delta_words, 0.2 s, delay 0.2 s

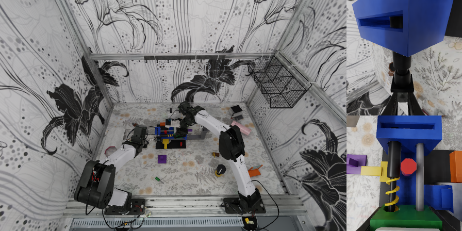R 10 798 524, -53 85 -3, -4 1 100, 66. L -193 795 495, -5 71 70, 1 70 -71, 12. Camera 895, 0 77 64, 100 1 0

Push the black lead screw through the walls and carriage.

R right 0 tipaway 0 close 41 L right 24 tipright 1 close 12
